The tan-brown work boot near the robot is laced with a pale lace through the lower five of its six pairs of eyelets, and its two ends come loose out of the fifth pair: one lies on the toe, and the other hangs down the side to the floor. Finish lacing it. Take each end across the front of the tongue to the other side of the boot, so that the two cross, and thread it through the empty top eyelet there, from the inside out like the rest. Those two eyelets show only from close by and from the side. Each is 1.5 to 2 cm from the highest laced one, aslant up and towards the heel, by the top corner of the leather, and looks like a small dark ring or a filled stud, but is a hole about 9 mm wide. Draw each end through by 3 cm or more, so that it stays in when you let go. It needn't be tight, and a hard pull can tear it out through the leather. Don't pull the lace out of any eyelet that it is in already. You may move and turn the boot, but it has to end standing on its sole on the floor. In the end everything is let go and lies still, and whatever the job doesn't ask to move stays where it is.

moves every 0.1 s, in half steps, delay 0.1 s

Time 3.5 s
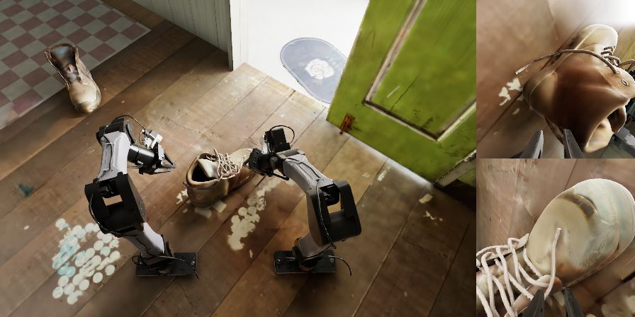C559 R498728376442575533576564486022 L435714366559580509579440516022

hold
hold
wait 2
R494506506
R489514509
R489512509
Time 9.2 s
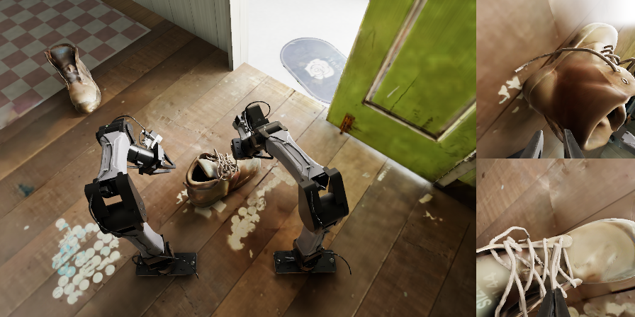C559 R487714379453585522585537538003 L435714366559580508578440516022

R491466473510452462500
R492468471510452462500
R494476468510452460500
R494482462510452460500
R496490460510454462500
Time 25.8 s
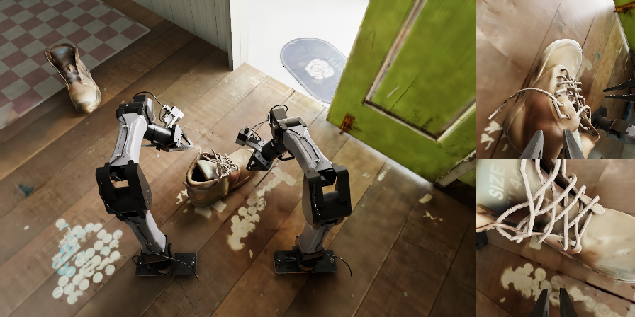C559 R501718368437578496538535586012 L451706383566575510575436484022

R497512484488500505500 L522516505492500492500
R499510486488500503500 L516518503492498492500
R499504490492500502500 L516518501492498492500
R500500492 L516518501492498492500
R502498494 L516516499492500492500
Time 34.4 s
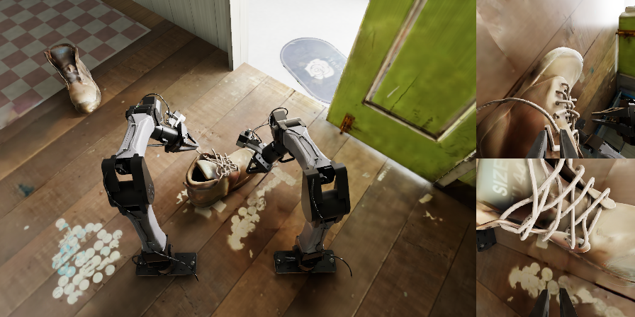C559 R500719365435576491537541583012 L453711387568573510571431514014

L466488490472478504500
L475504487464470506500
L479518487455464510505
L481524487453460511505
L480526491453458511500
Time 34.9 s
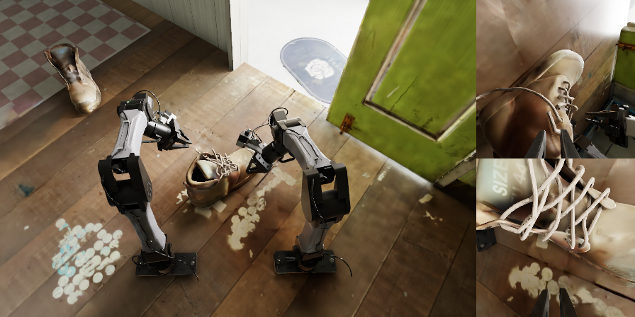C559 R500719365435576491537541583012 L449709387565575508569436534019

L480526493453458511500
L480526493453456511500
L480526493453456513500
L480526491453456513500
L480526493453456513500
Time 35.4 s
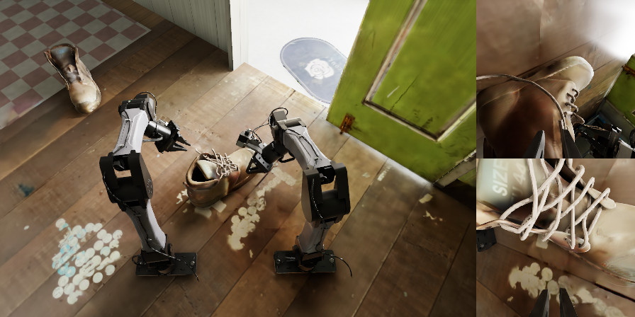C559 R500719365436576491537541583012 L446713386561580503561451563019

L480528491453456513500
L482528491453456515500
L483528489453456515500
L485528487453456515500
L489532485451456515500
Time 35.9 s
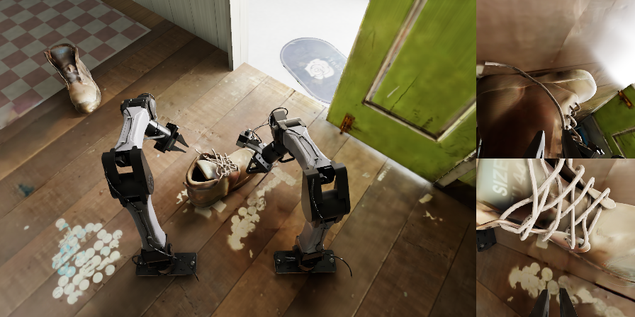C559 R500719365436576491537541583012 L445717387556583498545472585019

L493536484451456515500
L495538484451456515500
L497540482451456515500
L501542480451458515500
L505544478449458515500
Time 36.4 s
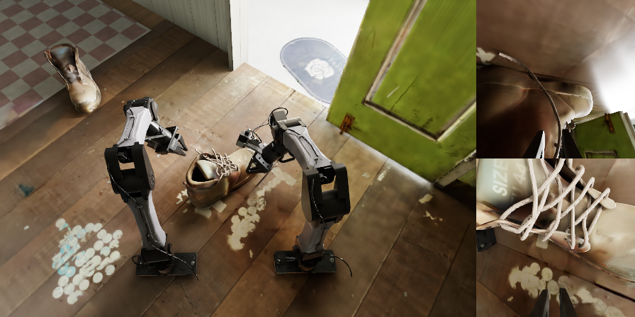C559 R500719366436576491537541583012 L443723386554584491523496597019

L507544478449458515500
L507544476449458515500
L507542476449458515500
L507542476449460517500
L507544474449460517500
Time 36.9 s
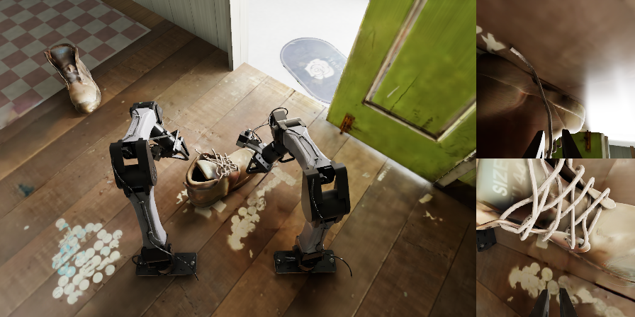C559 R500719366436576491537541583012 L445730386553583483500520598019

L509544474449460517500
L512540471457470516500
L514538471465480516500
L514534471471490514500
L512534469475494513500
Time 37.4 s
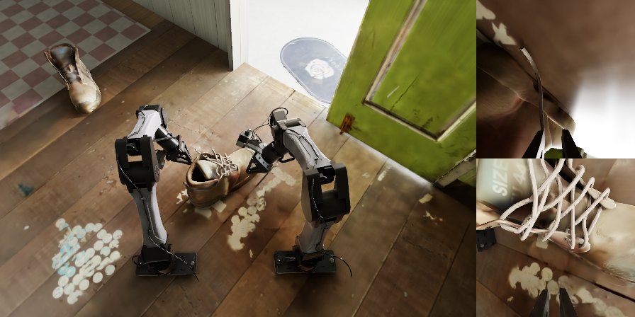C559 R500719366436576491537541583012 L447736385553582476484537591019

L508534468477496513500
L508534468479498513500
L508534472481500513500
L508534472483500511500
L505534474485500511500
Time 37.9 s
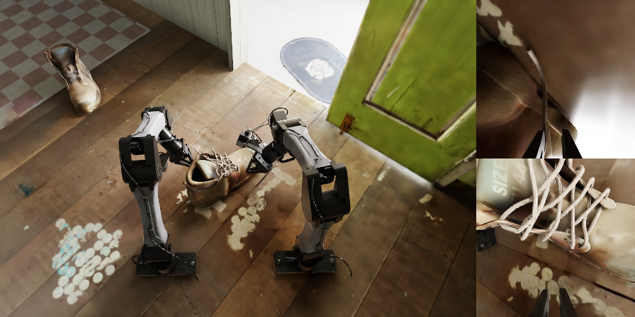C559 R500719366436576491537541583012 L449739383551581472483542589019

L503528478485500511500
L501522482487500511500
L501520482489500509500
L501516484489498509500
L501514484491498510500
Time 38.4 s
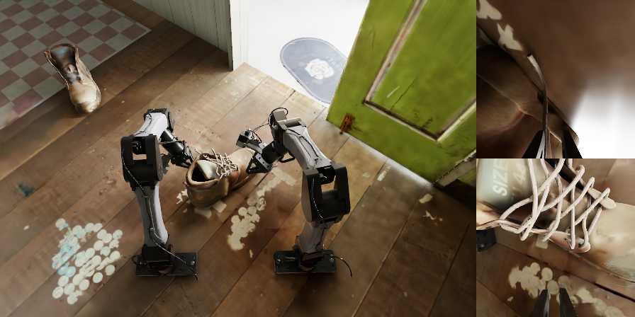C559 R500719366436576491537541583012 L449741382551581470483544588019

L501514484489498509500
L501512486492500508500
L499508490494500506500
L498506492
L498504494
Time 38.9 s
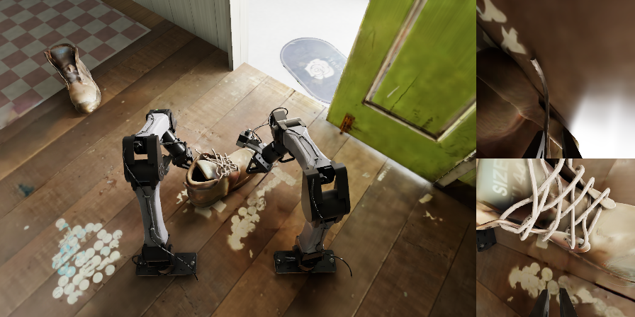C559 R500719366436576491537541583012 L450742381548582468480546587019

L500502496
hold
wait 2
L504502492
L507508484496504502500
L509510484
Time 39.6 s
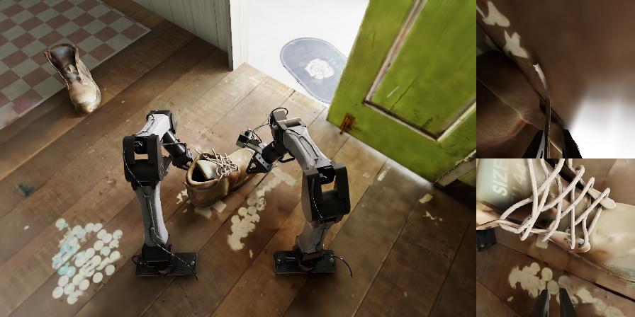C559 R500719366436576491537541583012 L450743379547581465480548585019

L508510492
L504508498
L504508502
L504508506506498500500
L506506506506500500500
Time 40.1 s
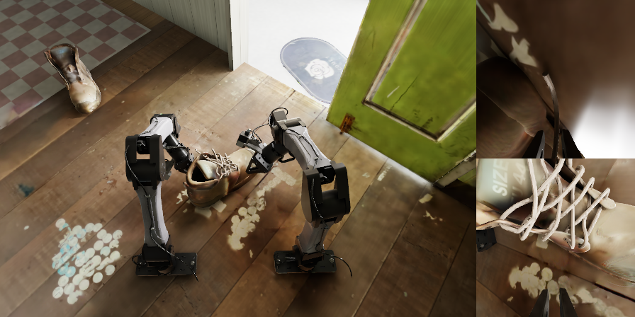C559 R500719366436576491537541583012 L451746376546580462481551584019

L506506506508500500500
L508508506508500500500
L506506506506498500500
L503500510508498500500
L501494512508498500500
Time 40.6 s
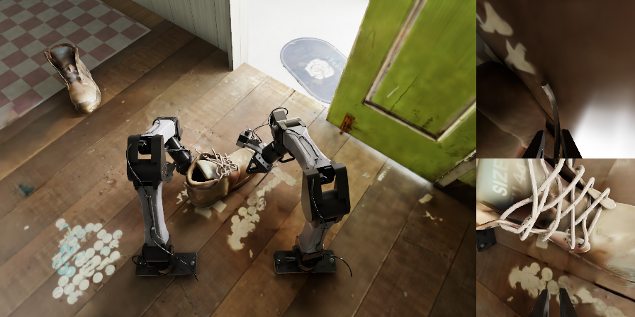C559 R500719366436576491537541583012 L452748375546580462481551584019

L501494512508498498500
L501492512508500498500
L501492510508500498500
L501490510506500500500
L500490508
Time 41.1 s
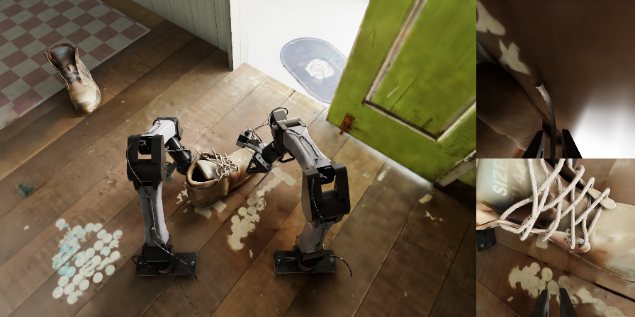C559 R500719366436576491537541583012 L452749375546581463481550585019

L500490506
L502490506
L500490506
L500490506
L500490506
L500492504
L500494504
L500496502
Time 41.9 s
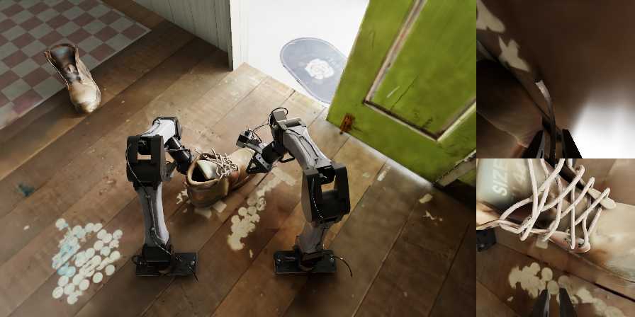C559 R500719366436576491537541583012 L452748376546581464481548585019

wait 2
L500498502500500500495
L500498502500500500495
L500500500500500500494
L500500498500500500494
L500500498498500500495
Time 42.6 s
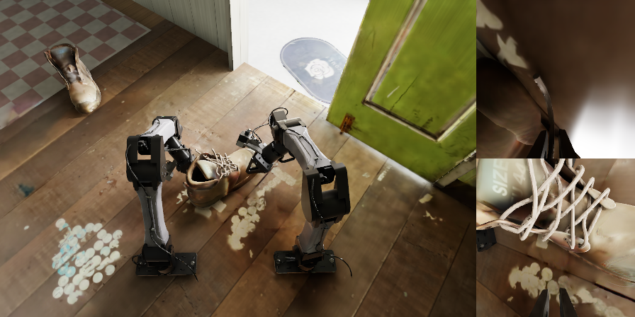C559 R500719366436576491537541583012 L452748377546582465481548586010

L500500498498500500495
L500500498498500500495
L500502496498500500495
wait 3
L497484510502506496507
L493468524506514492500
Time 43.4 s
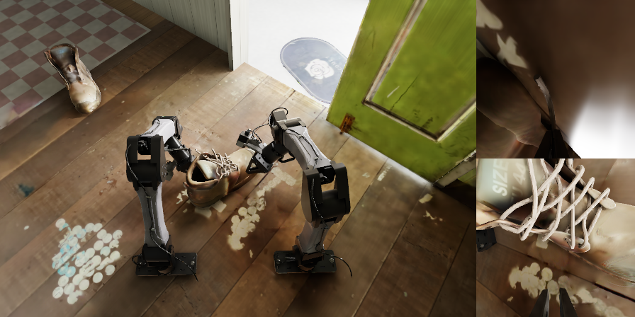C559 R500719366436576491537541583012 L452747377546582465481547586003

L492462530515524489500
L491470520515534487500
L492488500515542485500
L494498498517546485500
L496504500519548483500
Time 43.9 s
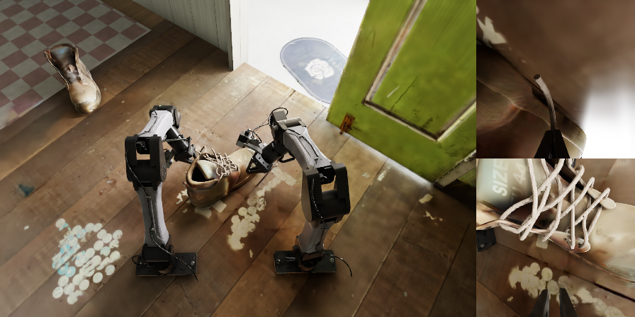C559 R500719366436576491537541583012 L452739384546584471499533595004

L498504506523548483500
L497502510527548483500
L497504510527550483500
L497502512531550484500
L499500518533550484500
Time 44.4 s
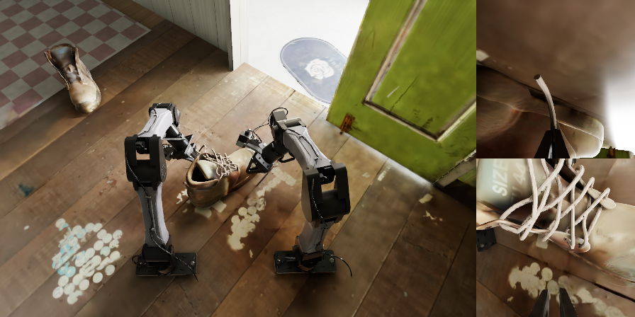C559 R500719366436576491537541583012 L452737386545585474526515595004

L499498518533550482500
L501494524537552482500
L503494526539552480500
L503494526537550480500
L505494526539550480500
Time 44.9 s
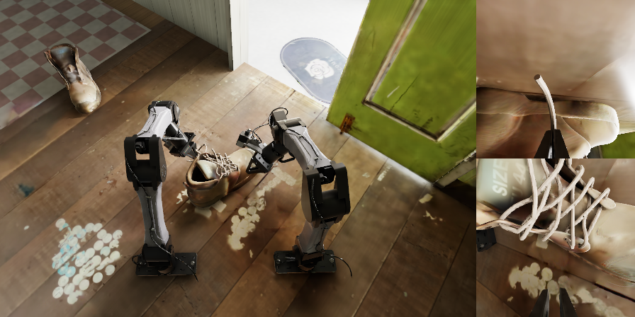C559 R500719366436576491537541583012 L452736388545586477552495585004

L506492530539550478500
L508490530539550478500
L510486535541550476500
L512486533541550480500
L514486529539552484500
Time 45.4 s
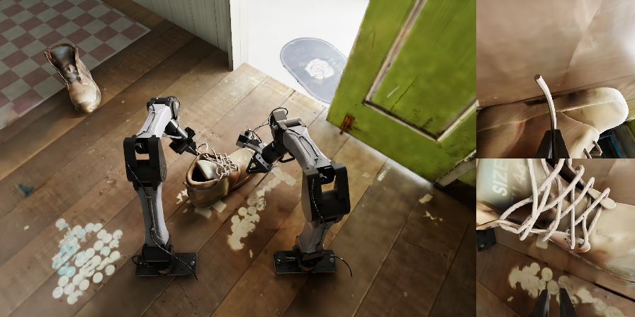C559 R500719366436576491537541583012 L452733392546587482572475564004

L516484529539552488500
L520482529541554490500
L523482525538554492500
L521482523538554494500
L517480527538554496500
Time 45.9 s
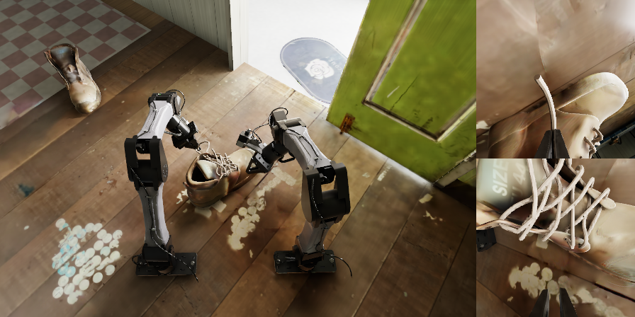C559 R500719366436576491537541583012 L454729396546588488585460535004

L513480525538554498500
L513480525540556498500
L513484523538556500500
L513482525538556500500
L515478527540554500500
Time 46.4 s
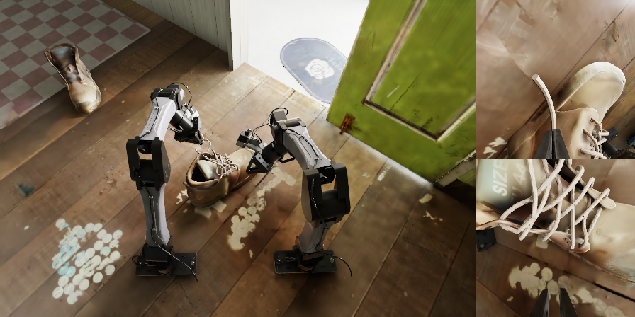C559 R500719366436576491537541583012 L457724400544590494590456500004

L513480523540554500500
L511484521538554502500
L509476519540556504500
L507468518542558506500
L505466514542558510500
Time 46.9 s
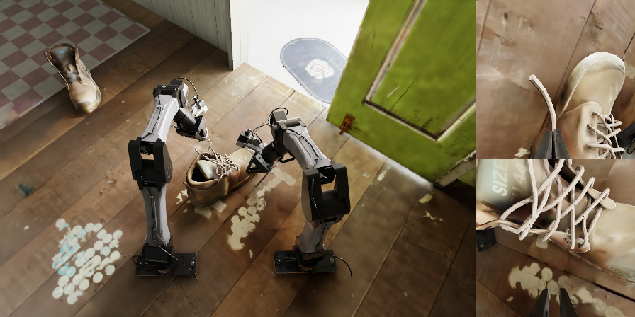C559 R500719366436576491537541583012 L459722403541591498586461467004

L503462510542558510500
L504458508541558512500
L504458508541558512500
L503458510541556512500
L501460510539556512500
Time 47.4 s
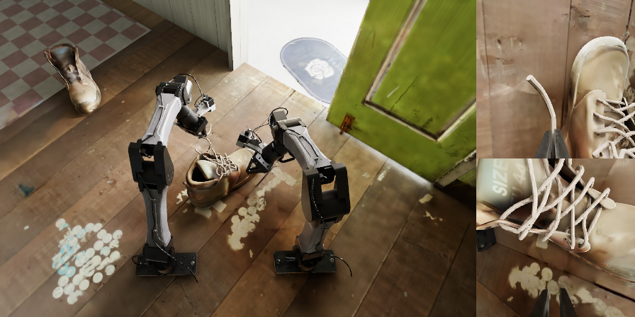C559 R500719366436576491537541583012 L460716403534594503573475436004

L501462510539556512500
L501464510539558512500
L501474512532544508500
L501484514524530505500
L501496516516518503500
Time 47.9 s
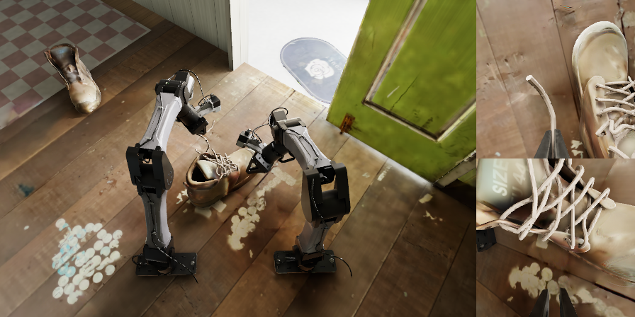C559 R500719366436576491537541583012 L460710402530595509555491417004

L501502516512512501500
L503502516512510501500
L503502516510508499500
L503500516510506499500
L505494516510504499500
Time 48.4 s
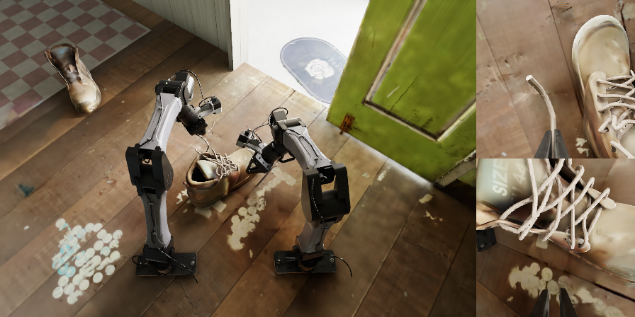C559 R500719366436576491537541583012 L459711402530595509551492414004

L503494512508502498500
L504494506
L502496502
hold
hold
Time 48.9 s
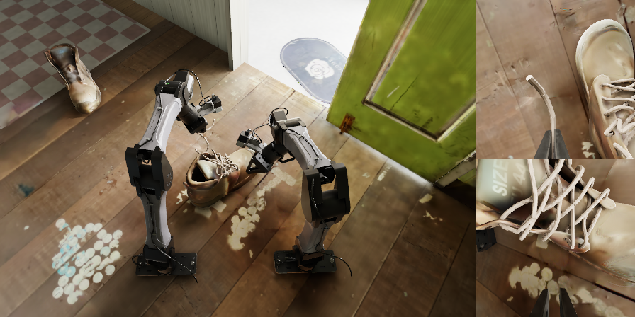C559 R500719366436576491537541583012 L460710404530594513550496414004

hold
hold
L502494496506514504500
L504484496514528507500
L504476494521540511500
L502470494527546514500
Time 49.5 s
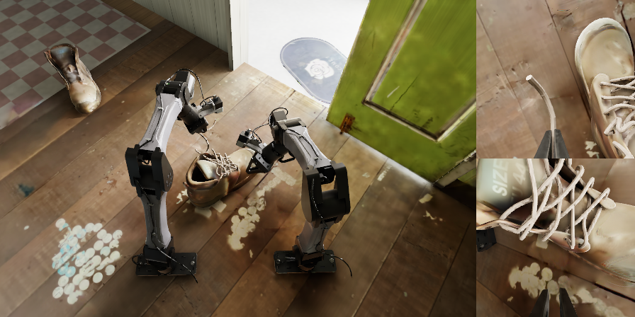C559 R500719366436576491537541583012 L461709404530594514542500409004

L500470494529548516500
L500472498529550516500
L500474496527550517500
L498478492527550519500
L495480482523548527500
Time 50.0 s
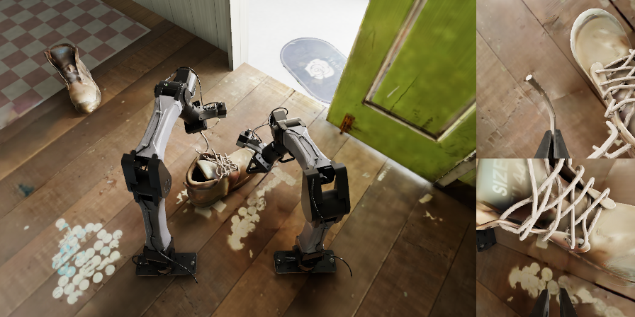C559 R500719366436576491537541583012 L462702402528594521512519403004

L491480473518546533500
L488478469516544539500
L482484459512542543500
L479488453510540545500
L475490449507538546500
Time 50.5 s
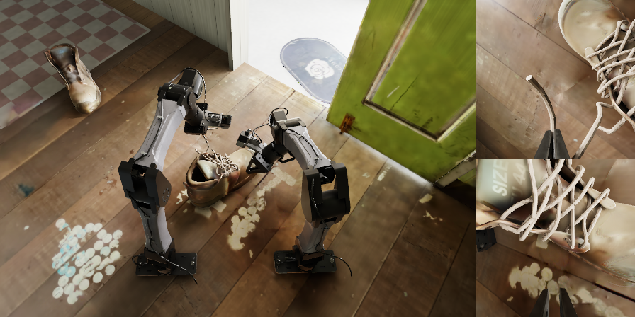C559 R500719366436576491537541583012 L464697397517594529480532407004

L473488446507538546500
L471490446505538548500
L469496442503538548500
L469502440501538548500
L472516430495538548500
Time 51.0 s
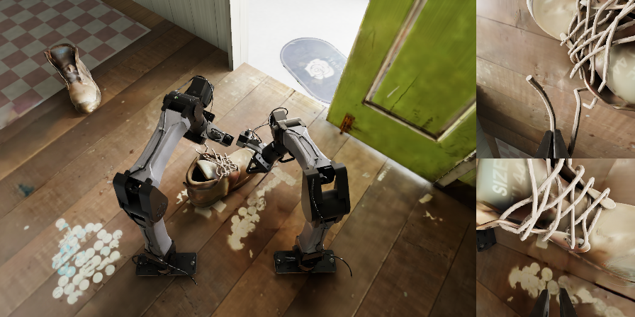C559 R500719366436576491537541583012 L464693387503594534449530419004

L474522428490538545500
L475520447490528536500
L475520453488524533500
L476520455488520531500
L479522453488520531500
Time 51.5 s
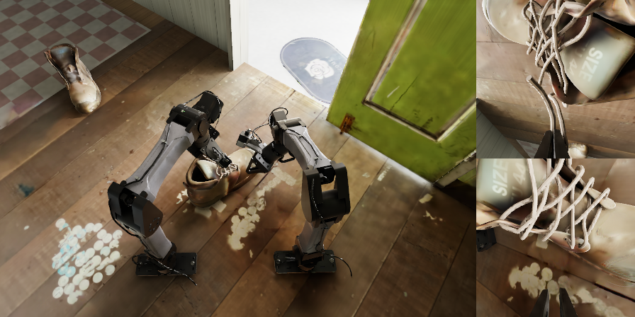C559 R500719366436576491537541583012 L464696377493594533430519431004

L478518457488518527500
L476516463491512524500
L478514469491506520500
L482514471491504518500
L483514473491502516500
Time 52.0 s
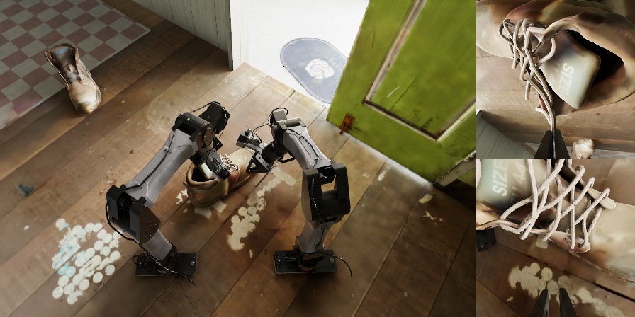C559 R500719366436576491537541583012 L465699372489594532422512438004

L481516473491500514500
L481516473493500514500
L481510479493498514500
L483506485495498512500
L482504491495496510500
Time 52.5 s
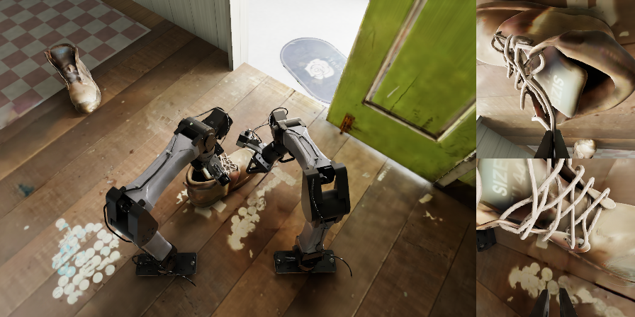C559 R500719366436576491537541583012 L465700369487594531421509440004

L480504491495496510500
L480504491495496510500
L480504491495496510500
L482504491495496510500
L486506491496496508500
L490504493496496506500
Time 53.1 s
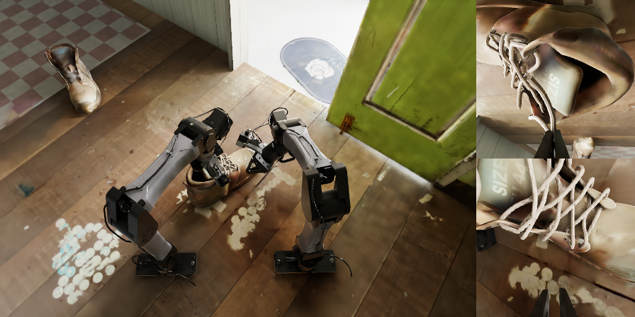C559 R500719366436576491537541583012 L464700368484594530421506439004

L494504496
L498504498
L502504500
L502504502
L502504502
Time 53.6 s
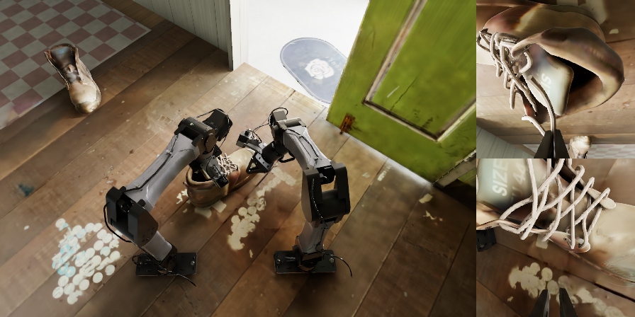C559 R500719366436576491537541583012 L463700368483594529422504438004

L502504502
L502504502
L502504502
L502504502
L502502502
L502504502
L502504498504498502500
L502502494508496506500
L502502492512494509500
L502498492516492509500
L498494494518490509500
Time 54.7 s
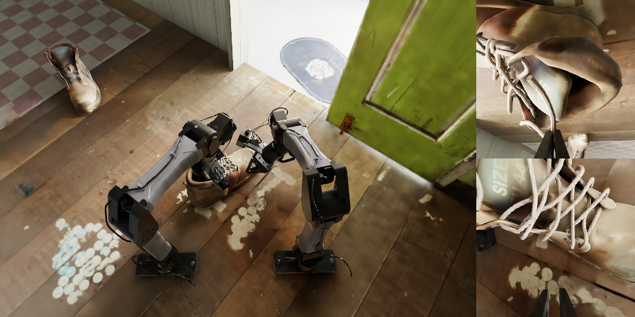C559 R500719366436576491537541583012 L463702366477593530422501437004

L496490496522488507500
L496488496522488507500
L494486496524488507500
L496482496524490505500
L496482496524490505500
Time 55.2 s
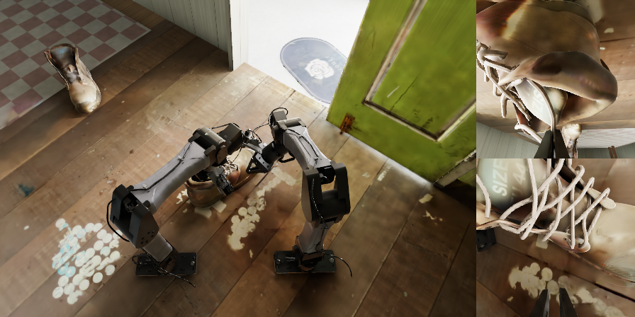C559 R500719366436576491537541583012 L464704364468588535425499434004

L498482496522490503500
L500480496520492501500
L500482496518492501500
L500486496514494501500
L496486496512494501500
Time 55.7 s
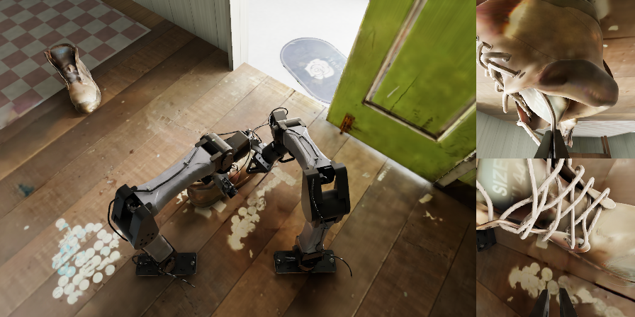C559 R500719366436576491537541583012 L465704363465584540428503431004

L494488498508496500500
L492488498506498500500
L492490498
L492490496
L492490496
L494490498
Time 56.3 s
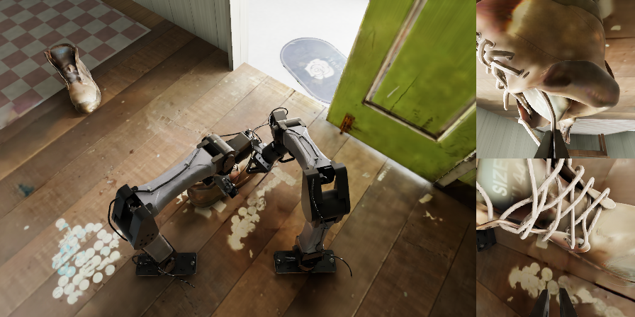C559 R500719366436576491537541583012 L465703363464583541429504430004

L494488498
L496490498
L496494498
hold
hold
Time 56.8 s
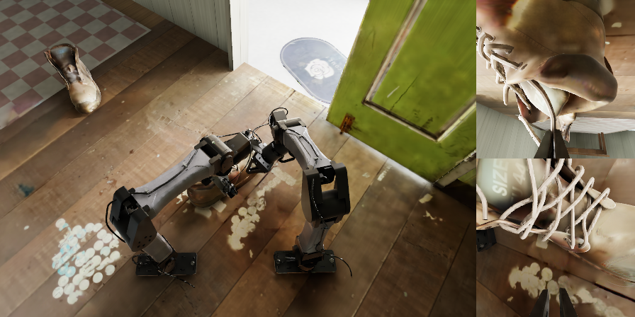C559 R500719366436576491537541583012 L465702363464583543429505430004

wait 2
L502502500
L506504500
L508504498
L510506499
L512506497
L512506499
L512508499
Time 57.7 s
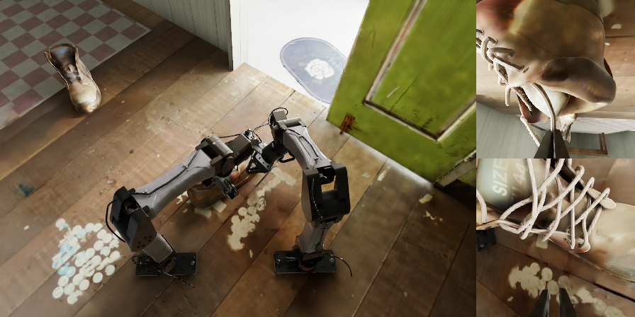C559 R500719366436576491537541583012 L466702362465583543428506431004

L512508499
L514508501
L514508501
L512508503
L510508505
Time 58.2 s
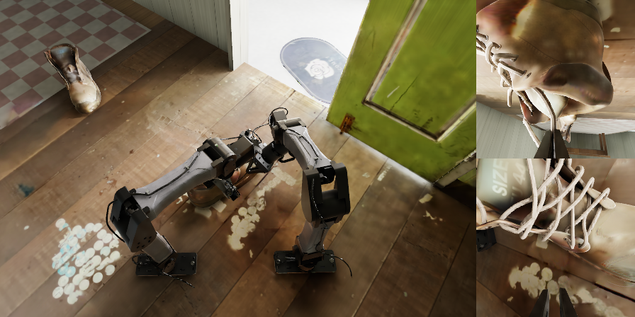C559 R500719366436576491537541583012 L467702360465583544428506431004

L510508507
L510508507
L510506507
L508502504
L506498502
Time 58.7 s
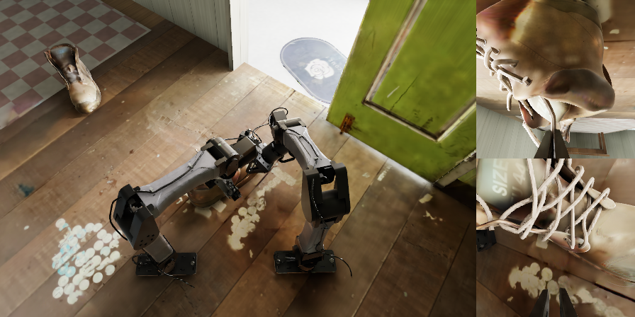C559 R500719366436576491537541583012 L467703361463583542429504430004

L502498502
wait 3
L504502500
L510504499498500498500
L512504499496502494500
L514506497494502492500
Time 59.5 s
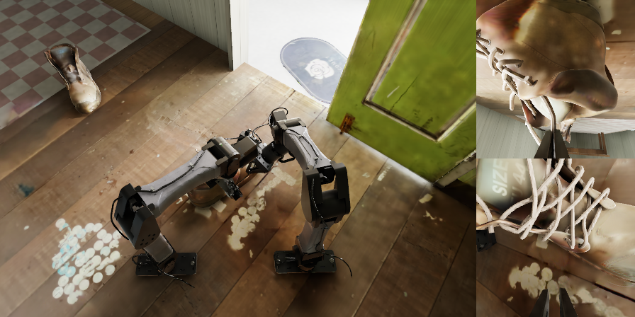C559 R500719366436576491537541583012 L468703361464583543429505430004

L514508495491502487500
L516510495487502481500
L518512495485502477500
L518512497485504475500
L518510501485504473500
